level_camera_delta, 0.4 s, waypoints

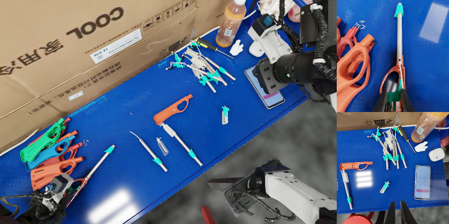R 215 501 253, -23 89 40, 86 0 51, 8. L -279 715 -22, 38 76 53, 81 0 -58, 19. Camera 742, 1 96 29, 100 -1 0

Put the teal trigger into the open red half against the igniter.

R500500500500500500501 L501504499499500498496
